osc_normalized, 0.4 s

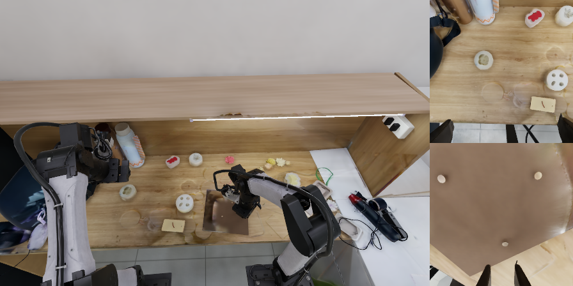R 237 -149 46, -1 0 -100, 74 -68 0, 19. L 274 291 327, 50 1 -86, 0 -100 -1, 92. Camera -127 -5 864, 69 -5 -72, -7 -100 0

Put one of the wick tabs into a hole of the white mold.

[0.025, 0.003, -0.113, 0.001, -0.002, 0.000, 0.61, 0.000, 0.000, 0.000, 0.000, 0.000, 0.000, -1.00]
